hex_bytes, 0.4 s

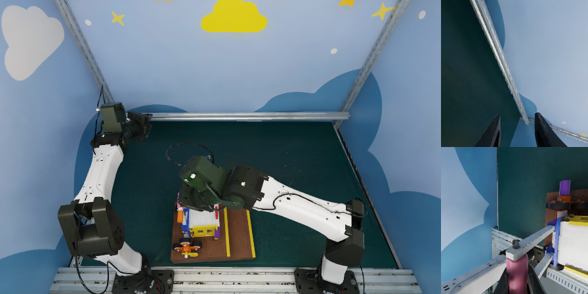R -116 597 289, -64 74 22, 76 65 4, 20. L -273 597 611, 27 47 84, 23 -88 41, 35. Camera 892, -1 78 63, 100 1 0

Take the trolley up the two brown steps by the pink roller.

8168147FF7F98057F78F58008008008008008009FF
